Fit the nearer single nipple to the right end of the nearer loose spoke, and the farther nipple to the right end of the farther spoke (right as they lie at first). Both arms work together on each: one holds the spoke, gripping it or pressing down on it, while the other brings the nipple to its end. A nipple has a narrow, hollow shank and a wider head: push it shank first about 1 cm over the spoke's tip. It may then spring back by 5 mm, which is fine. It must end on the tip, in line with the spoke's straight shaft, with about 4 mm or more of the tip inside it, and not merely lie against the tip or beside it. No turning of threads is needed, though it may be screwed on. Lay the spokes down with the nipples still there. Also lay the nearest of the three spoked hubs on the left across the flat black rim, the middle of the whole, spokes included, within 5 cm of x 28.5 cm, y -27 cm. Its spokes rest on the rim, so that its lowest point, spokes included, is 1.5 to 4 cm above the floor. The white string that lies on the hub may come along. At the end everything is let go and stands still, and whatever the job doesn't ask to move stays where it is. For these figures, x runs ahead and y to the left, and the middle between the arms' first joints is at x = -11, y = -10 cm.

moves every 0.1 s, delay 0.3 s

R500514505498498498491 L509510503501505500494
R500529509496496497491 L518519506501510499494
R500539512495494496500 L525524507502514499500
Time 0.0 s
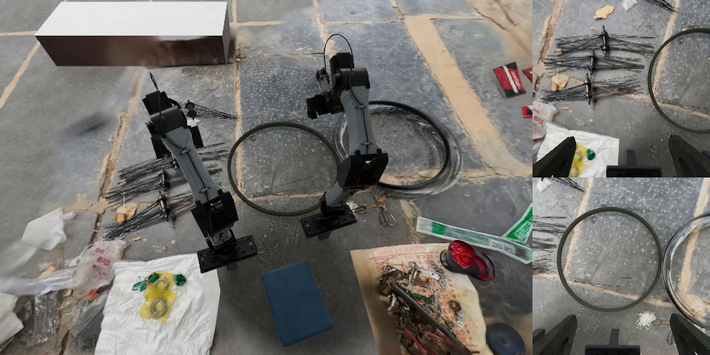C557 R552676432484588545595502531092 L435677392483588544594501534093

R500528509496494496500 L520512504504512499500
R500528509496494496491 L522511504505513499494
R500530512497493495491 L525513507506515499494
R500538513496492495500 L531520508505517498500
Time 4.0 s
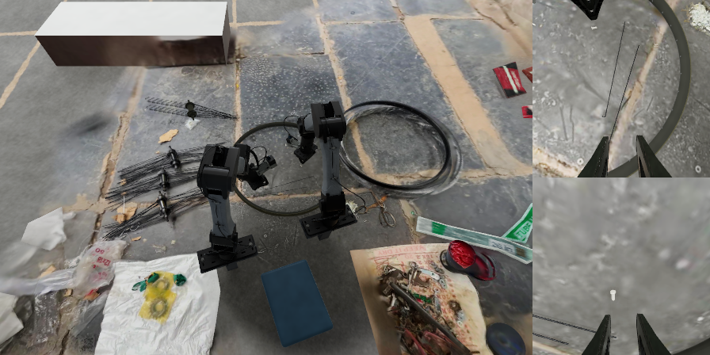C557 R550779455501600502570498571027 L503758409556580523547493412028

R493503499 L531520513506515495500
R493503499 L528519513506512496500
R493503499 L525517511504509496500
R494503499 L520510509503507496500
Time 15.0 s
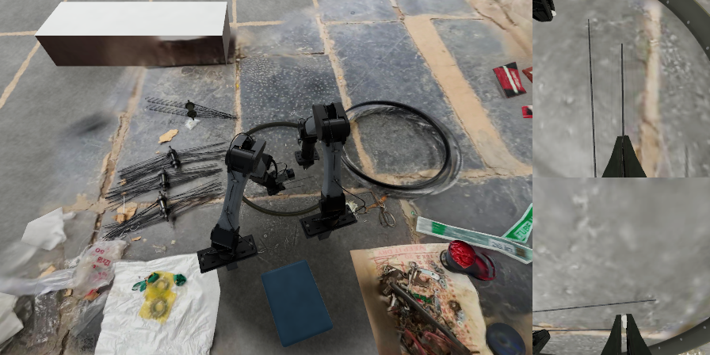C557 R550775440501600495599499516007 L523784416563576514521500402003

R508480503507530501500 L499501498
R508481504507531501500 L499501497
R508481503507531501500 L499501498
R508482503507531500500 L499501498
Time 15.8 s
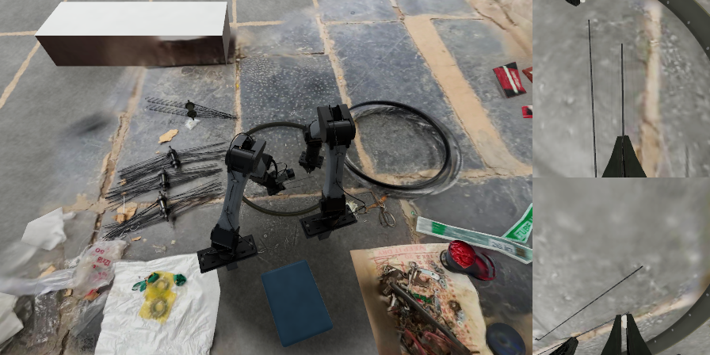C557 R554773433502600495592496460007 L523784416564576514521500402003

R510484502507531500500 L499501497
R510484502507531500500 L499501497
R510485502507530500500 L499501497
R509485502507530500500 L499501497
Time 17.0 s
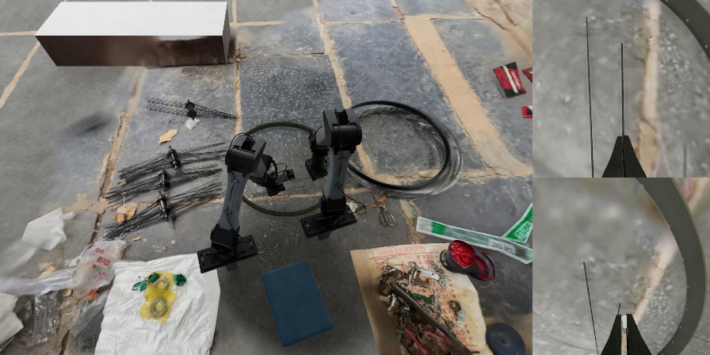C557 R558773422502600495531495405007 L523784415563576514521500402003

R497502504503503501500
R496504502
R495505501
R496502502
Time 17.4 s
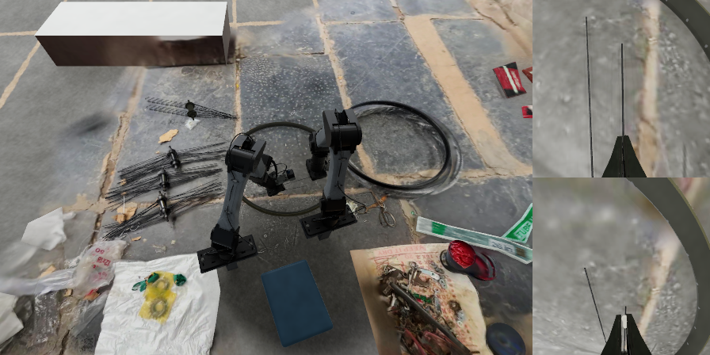C557 R557774423502600499522499402007 L523784415563576513521500402003

R498499503
R499497503
R499497503
R499497503
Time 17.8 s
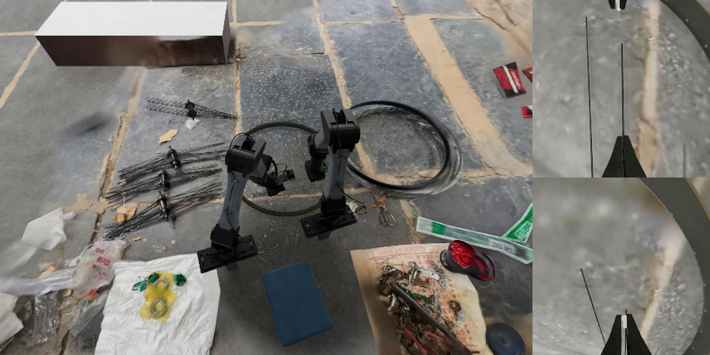C557 R556776422502600499521498402007 L523784415563576513521500402003

R499496504
R499496504
R499496504
R499496504
R499496504
R499496504
R499496504
R499496504
R500496504
R500497504
R500497504
R500497504
R500497504
R500497504
R499502503
R499507502
R499512498
R499515492
R499517488496500500500
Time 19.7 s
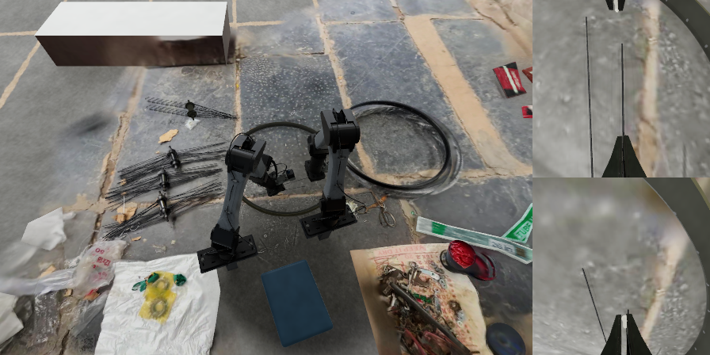C557 R556776423501600501520501402007 L523784415563576513521500402003

R500514487495500499500
R500513488495500499500
R500514489496501499500
R500516489496501499500
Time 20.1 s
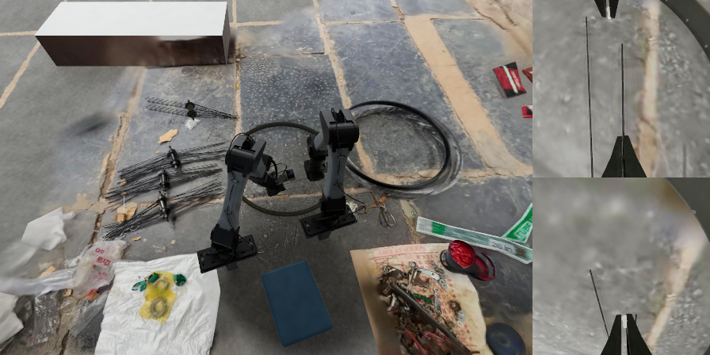C557 R555779424501600504521504402007 L523784415563576513521500402003

R501516488495501499500
R501513488495500499500
R501510490496500499500
R501508491496500499500
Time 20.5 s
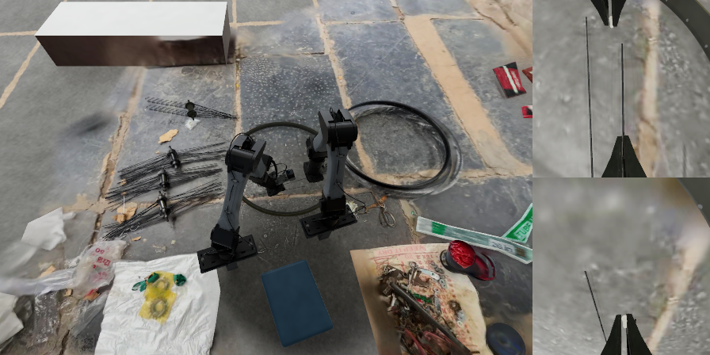C557 R555781424501600504521504402007 L523784415563576513521500402003

R502508491496500499500
R502508491496500499500
R502508491496500499500
R502508491496500499500
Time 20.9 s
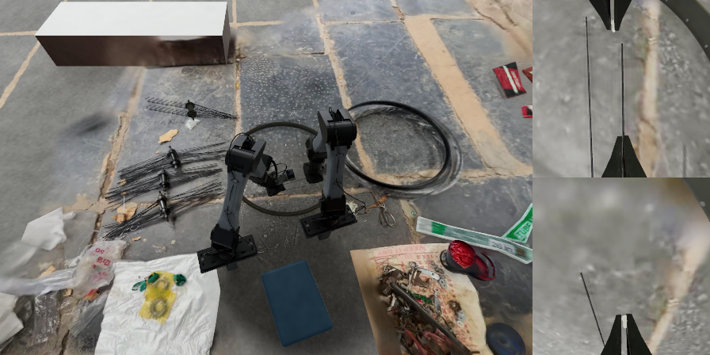C557 R555782424501600504521503402007 L523784415563576513521500402003

R502508491496500499500
R501506493
R501503496
R501501497
R501501498
R501501498
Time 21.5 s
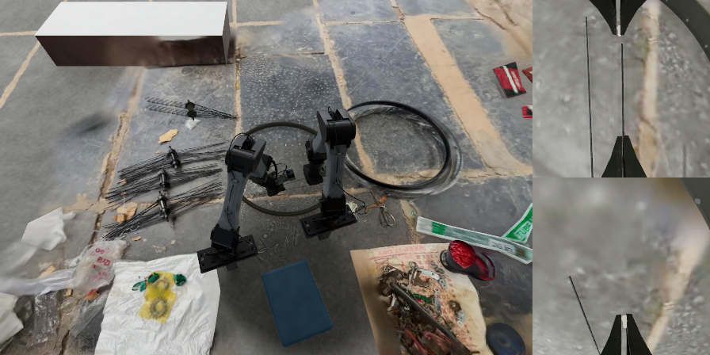C557 R555783422501600501521501402007 L523784415563576513521500402003

R501501498
R501501498
R501501498
R501501498
R501501498
R501501498
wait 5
R500502499
R499503498
R499503498
hold
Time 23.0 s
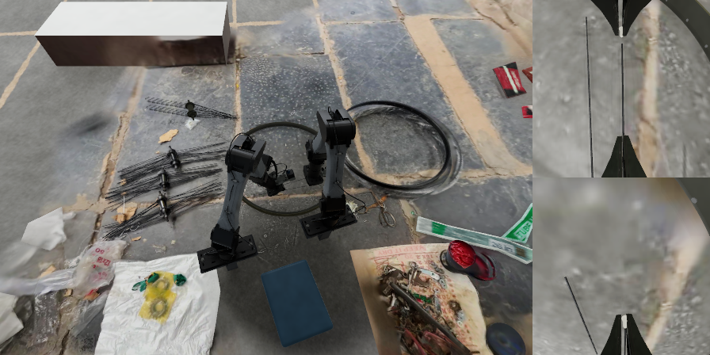C557 R555784421501600500521500402007 L523784415563576513521500402003

hold
hold
hold
R500489501
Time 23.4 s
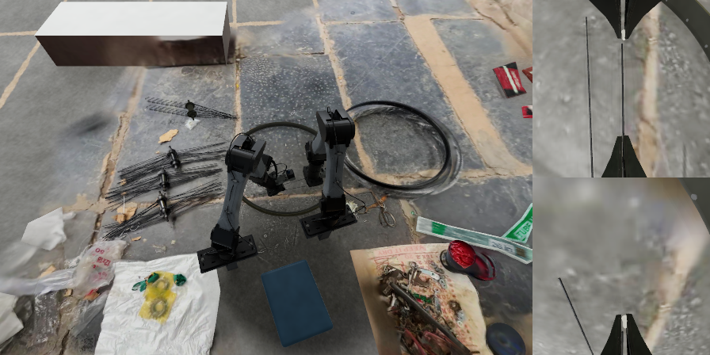C557 R555784420501600500521499402007 L523784415563576513521500402003

R499478501
R499479504
R498482512505501501500
R499493510504501501500
R499498508503500501500
R499501508503500501500
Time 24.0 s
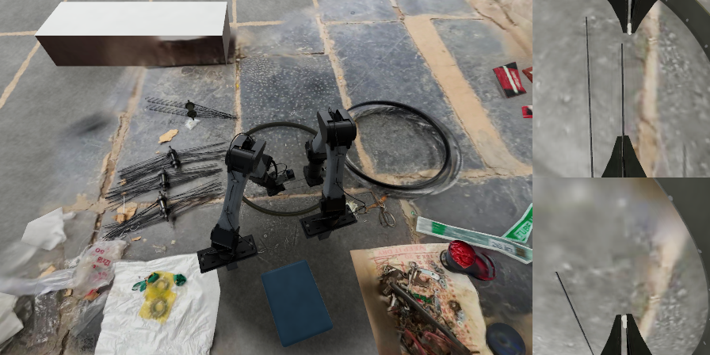C557 R555781419502600497521497402007 L523784415563576513521500402003

R499504506
R499507503
R500508500
R500506500
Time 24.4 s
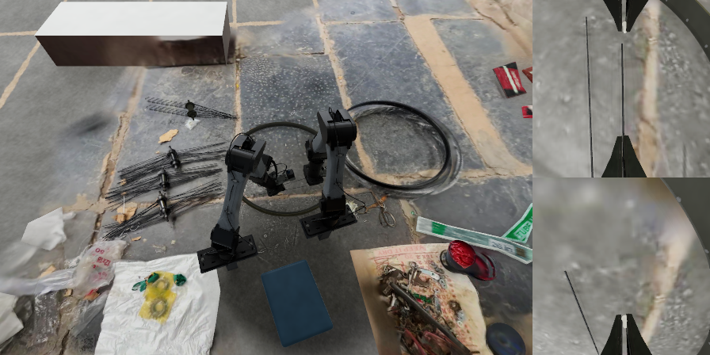C557 R555781420501600500521500402007 L523784415563576513521500402003

R500503501
hold
hold
R499499502
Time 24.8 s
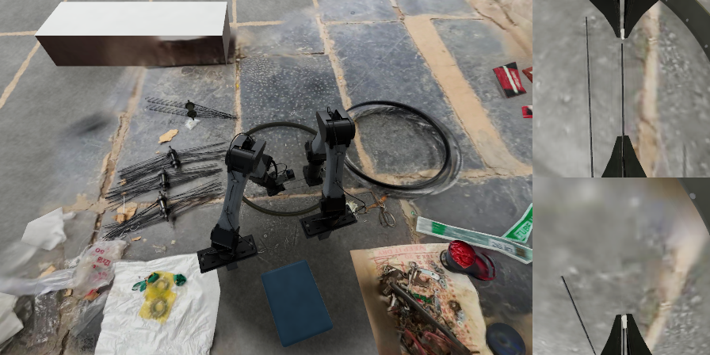C557 R555784421501600500521500402007 L523784415563576513521500402003

R499499502
R499499502
R499499502
R499499502
R499499502
R499499502
hold
R499499502
hold
hold
R500499502
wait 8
R499499502
R499499502
R499499502
R499499502
R499499502
R499499502
R499499502
R499499502
R499499502
R499499502
R500499502
R500499502
hold
hold
hold
hold
hold
hold
hold
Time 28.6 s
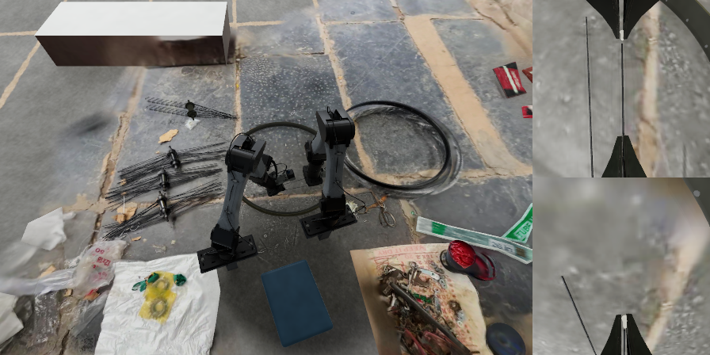C557 R554784421501600500521500402007 L523784415563576513521500402003

hold
R498500500
R497500499
R493500498
R489500497
R490500497
R492500497
R492500497
R491500496
R492500497
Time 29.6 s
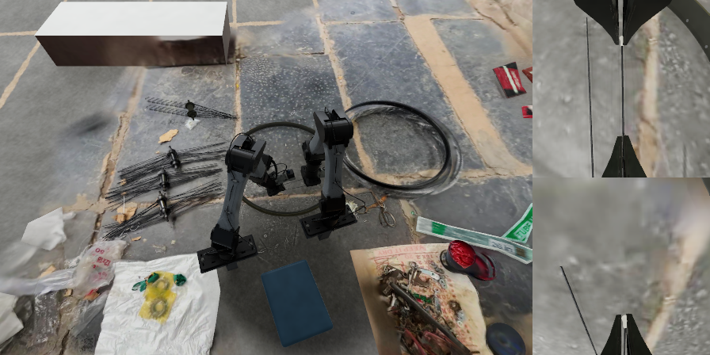C557 R552784421501600500522500402007 L523784415563576514521500402003

R494500497
R495500497
R495500497
R495500497
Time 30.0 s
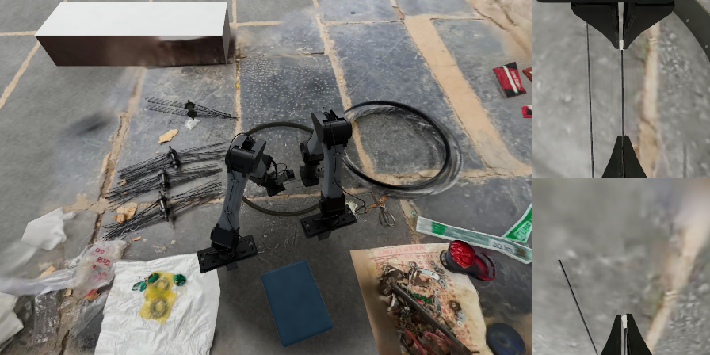C557 R551784420502600500521500402007 L523784415563576514521500402003

R495500497
R497500498
R499500498
hold
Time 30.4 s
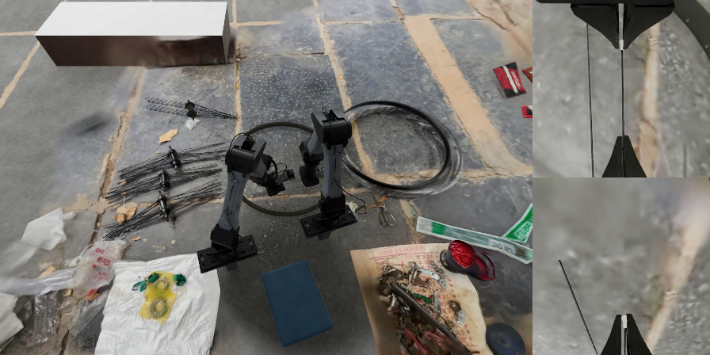C557 R551784420503600500520500402007 L523784415563576514521500402003

R499500498
R499500498
R499500498
R499500498
R499500498
R499500498
R499500498
R499500498
R499500498
R499500498
R499500498
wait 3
R501503499 L500502500
R503506500 L500505501
R503508500 L500508500
R503511499 L501510500
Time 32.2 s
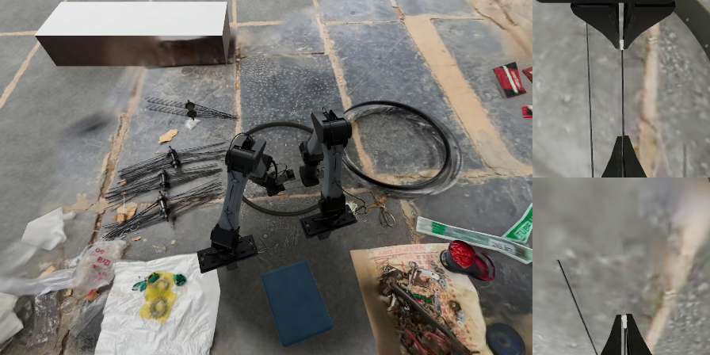C557 R551784420502600500520500402007 L523784415563576514521500402003

R504511498 L501510499
R504510495497500498500 L501510497
R504509494497501498518 L502509496498501499518
R505509495497501498518 L502508497498501499518
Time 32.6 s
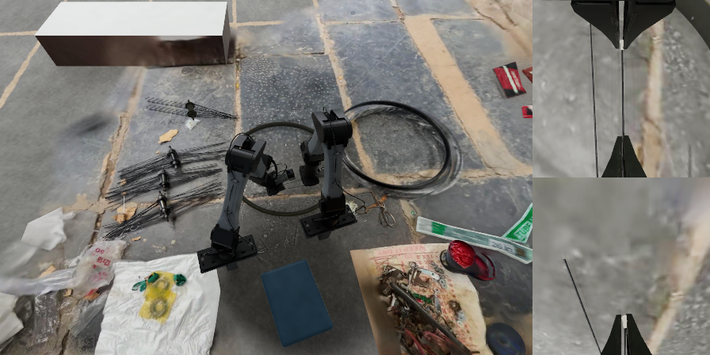C557 R550784421500600503521503402007 L522785416562577516522502402003

R506509495497501496511 L501509497498501499510
R509509495498501494500 L501509497
R511509496498501494500 L500509497
R511509495498501493500 L500510497
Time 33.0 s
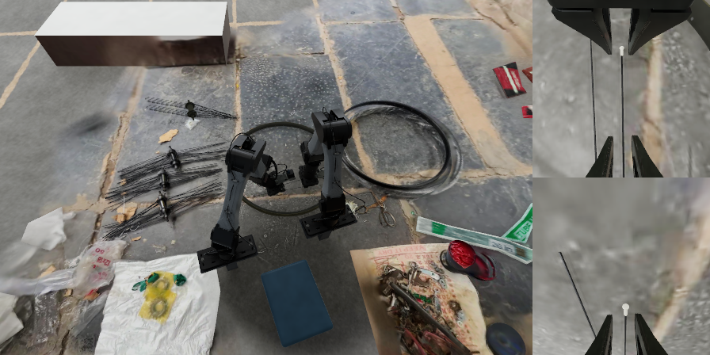C557 R549785421496600502521503402023 L523785416563576515521502402020

R511504500499501494500 L501502502500500499500
R510499505502501494500 L503494506502500499500
R509482506502500494500 L496479505
R509465508502499493500 L489464504
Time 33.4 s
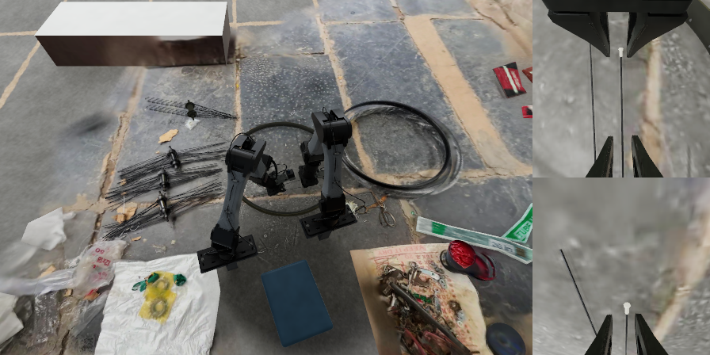C557 R548785421495600502521503402024 L523784416563576515521502402020

R505464524503491493500 L492458510502499498500
R501474541505483493500 L494464517502496497500
R497487551505477493500 L498481516500496498500
R496494549504473492500 L501489518499495499500
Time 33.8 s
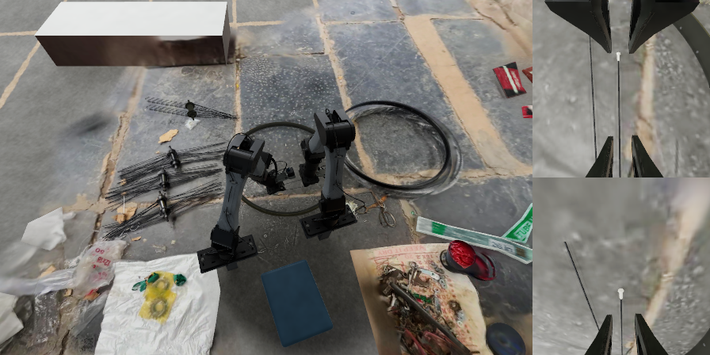C557 R548778420495600500521501402024 L522778416563576514521501402020

R497501544501472491500 L503490520500495498500
R498504541499471491500 L504492521500494498500
R498504543500471491500 L506497520499494499500
R498503544501471491500 L509501521497493499500
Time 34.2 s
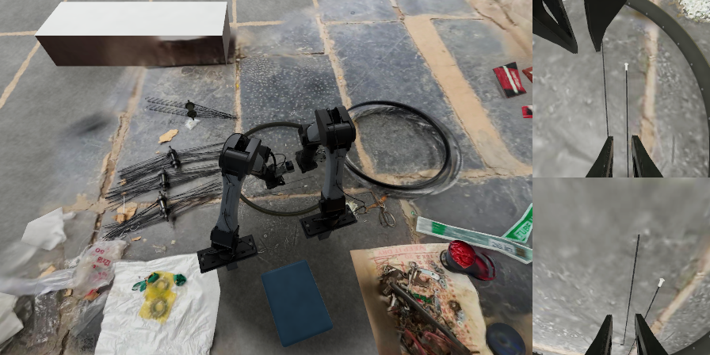C557 R545771435494600504541506409024 L522772419564575515523500403020

R497504543501471491500 L515512519497493501500
R497505543501470491500 L520525515496494502500
R498505544501470491500 L524538509497495504500
R498506543501470491500 L524542508498495505500
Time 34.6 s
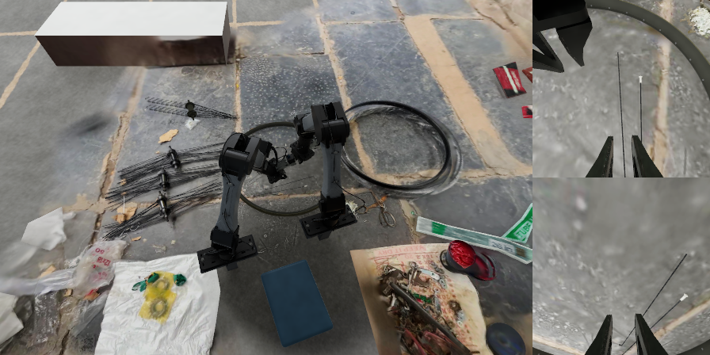C557 R542770447495600502564505423024 L525769425565573520528501404020

R502507531502479491500 L514532507498495505500
R502508530501479491500 L504520506498496504500
R501508532500477490500 L499511508500496502500
R498509542501473490500 L497508509500496502500
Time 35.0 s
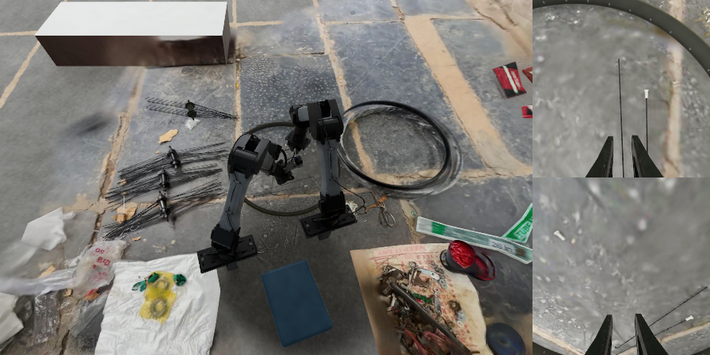C557 R538768460494600502583506444024 L533777427564574519528501404020

R498508544502471490500 L496510506499497502500
R498509543502471490500 L496510506499497502500
R498510543502471490500 L497510506499497502500
R497518539501472491500 L497510506499497502500
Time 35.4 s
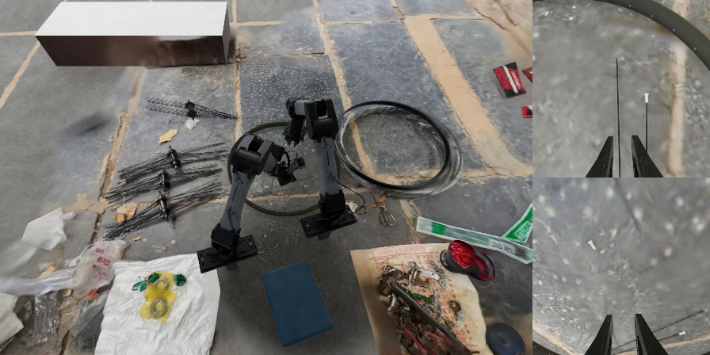C557 R535767471495600501593505463024 L535779427563575520529501404020

R497525533501475492500 L496510505499497502500
R499528524501479492500 L496510505499497502500
R502530512500486493500 L496510505499497502500
R503529505500491494500 L496510505499498502500
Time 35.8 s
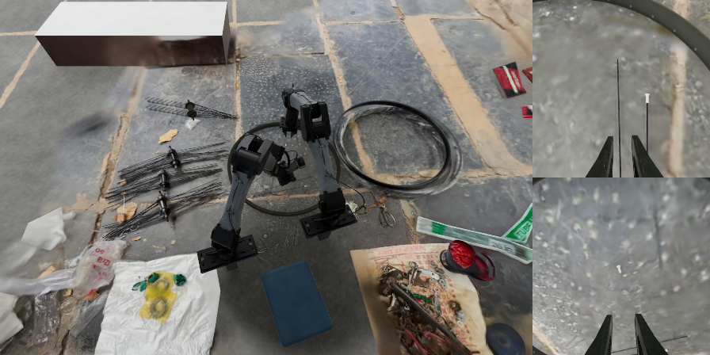C557 R531766484496600502599504490024 L535779427563575520530501404020

R504527501500495494500 L496510505499498502500
R504526501500497494500 L496509504499498502500
R505528499500498494500 L496509503
R505530496498498494500 L496509503
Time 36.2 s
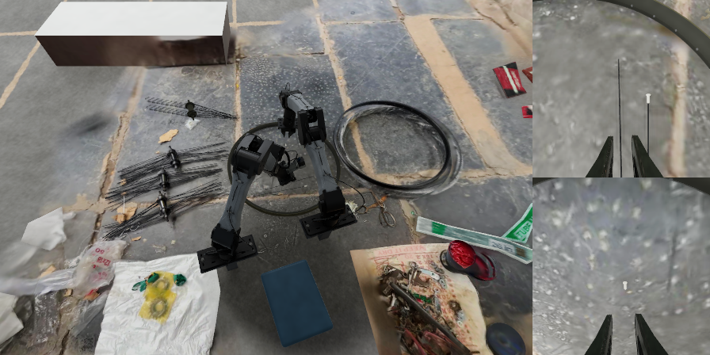C557 R530771488496600501600504503024 L535779428563575520530501405020

R506532492496499493500 L496508503
R506533491496499494500 L497508503
R505532492497499494500 L497508503
R506528493497499494500 L497508503
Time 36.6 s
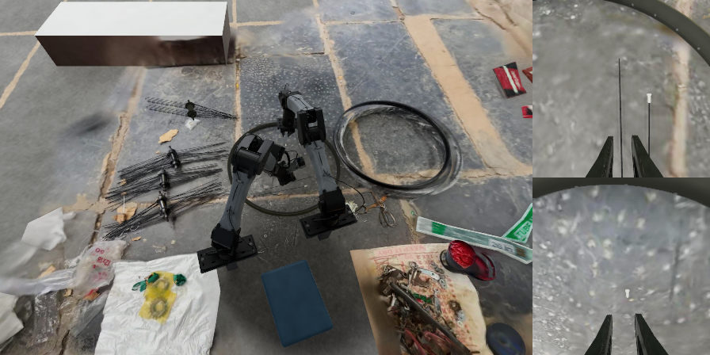C557 R529773490495600504600505504024 L535779428563575520530501405020

R507525492496499493500 L496508503
R507524493497499493500 L496508503
R507524493497499493500 L497507501
R507523493497499493500 L497505502
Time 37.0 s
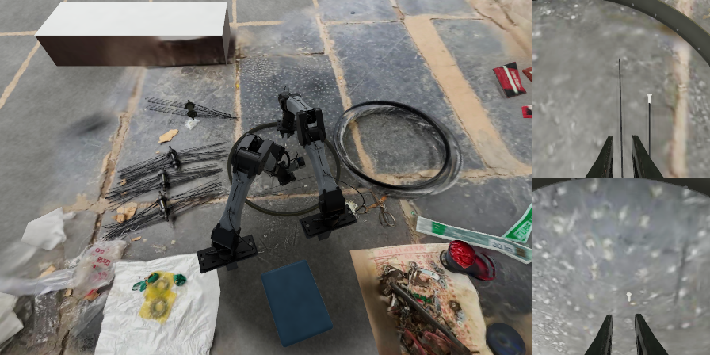C557 R528775489495600504600505505024 L535779428562575521530501405020

R508522494497499493500 L497505502
R508523494497499493500 L497505502
R508523494497499493500 L497505502
R508522494497499493500 L497505502
R508522494497499493500 L497505501
R508522494497499493500 L497503501
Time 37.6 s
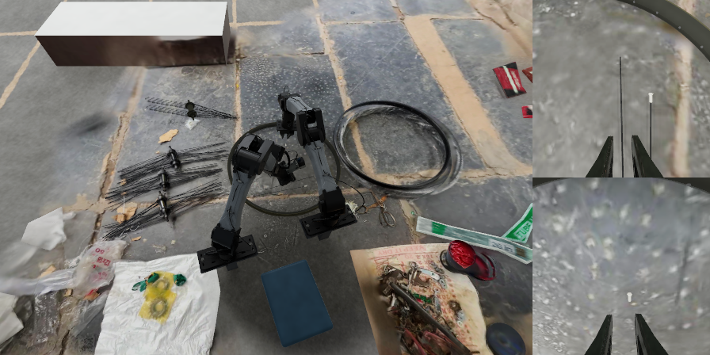C557 R528775489495600503600505505024 L535780428562576521530501405020

R508522494497499493500 L498501501
R508522494497499493500
R508522494497499493500
R507518496498500494500
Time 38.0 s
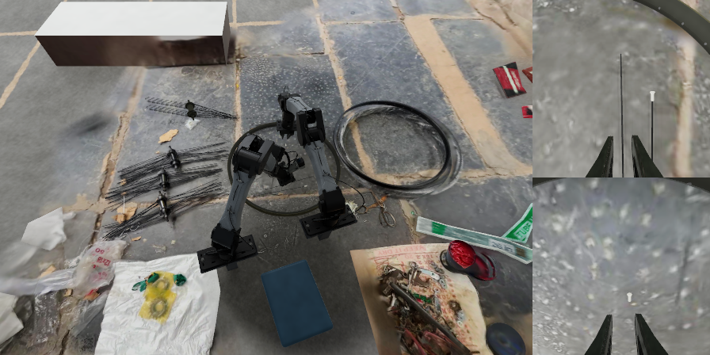C557 R528776489495600503600505505024 L534781428561576520531501405020

R505508501500500496500
R503498505502500498500
R502494507503500498500
R502495506503500499500
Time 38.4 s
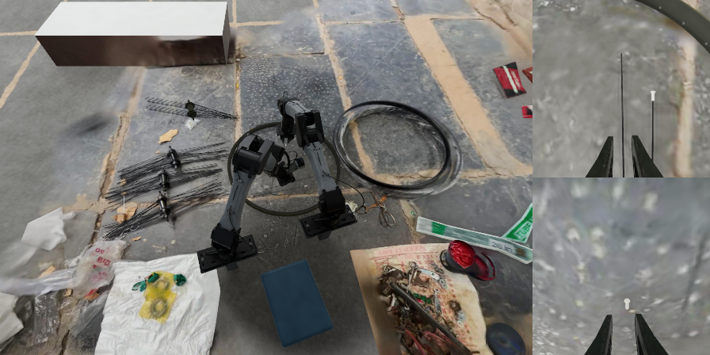C557 R529782486498600499600502505024 L534781428561576521531501405020

R502495506
R502495504
R502495504
R502495504
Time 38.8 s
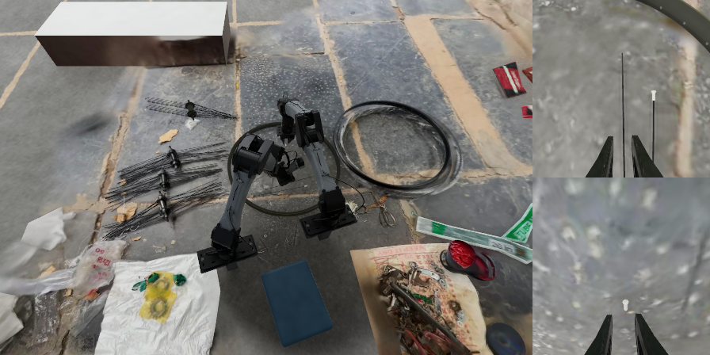C557 R529782486499600499600501506024 L534781428561576521531501405020

R502495504
R502495504
R502495504
R502495504
R502495504
R502495504
R502495504
R502495504
R502499504 L500505500
R502502503 L501509500
R502504501 L501512499
R503504499 L501508499
R503506497 L502506500
R503509496 L502505501
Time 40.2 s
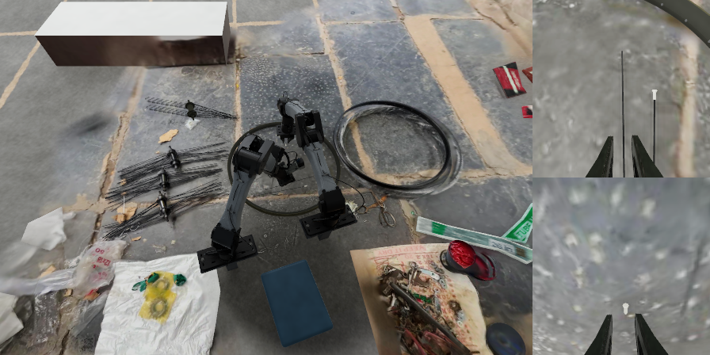C557 R529782488499600501600501506024 L534783428561577520531500405020

R503510496 L502508500
R503510497 L502509500
R503509496 L503506500
R503509495 L503502501
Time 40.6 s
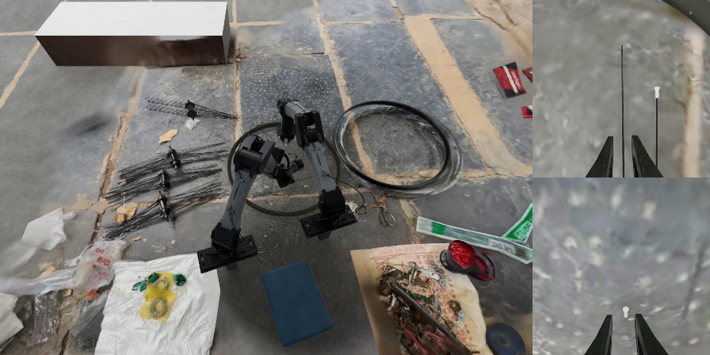C557 R529783488499600502600501506024 L534785428561577520532500405020

R503509495 L503500501
R504509495 L503499501
R503509495 L503500500
R503509495 L503500500
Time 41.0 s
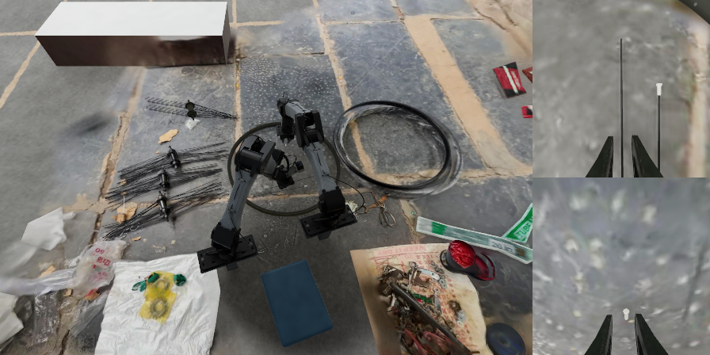C557 R529783488498600503600502506024 L534787428561577520532500405020

R503509495 L503500500
R503509495 L503500500
R503509495 L503500500
R503508495 L502500499
R503507496 L502500499
R502504497
R501502499
R501502499 L501501499
